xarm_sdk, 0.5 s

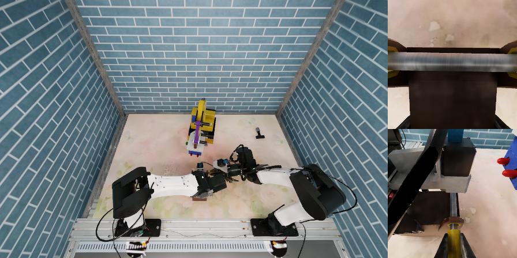R 226 -40 104, 6 91 -41, 100 -3 7, 15. L 167 26 63, 40 0 -92, 1 -100 0, 69. Camera -130 62 874, 64 -1 -77, 0 -100 1
right.set_servo_cartesian([225.9, -39.7, 104.0, 170.0, -65.3, 97.3])
right.set_gripper_position(140)
left.set_servo_cartesian([167.4, 26.4, 63.0, 179.9, -23.8, 0.4])
left.set_gripper_position(640)

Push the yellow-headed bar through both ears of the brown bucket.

right.set_servo_cartesian([225.5, -32.9, 102.4, 182.6, -64.8, 86.6])
right.set_gripper_position(0)
left.set_servo_cartesian([166.1, 24.9, 59.9, 179.9, -23.6, 0.0])
left.set_gripper_position(518)
